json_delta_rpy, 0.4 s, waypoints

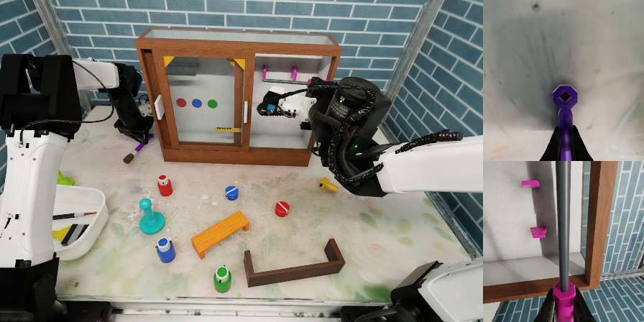R 379 -172 289, 100 0 9, -9 -4 99, 18. L 517 296 16, 19 -5 -98, -25 -97 0, 12. Camera -118 -12 522, 74 -2 -68, 1 -100 3

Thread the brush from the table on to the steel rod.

{"right": {"position": {"x": -1.0, "y": -1.0, "z": 0.5}, "rotation": {"roll": -0.1, "pitch": 0.1, "yaw": 1.0}, "grip": 0.04}, "left": {"position": {"x": 0.2, "y": 0.0, "z": 4.2}, "rotation": {"roll": 0.0, "pitch": 0.1, "yaw": 0.0}, "grip": 0.00}}
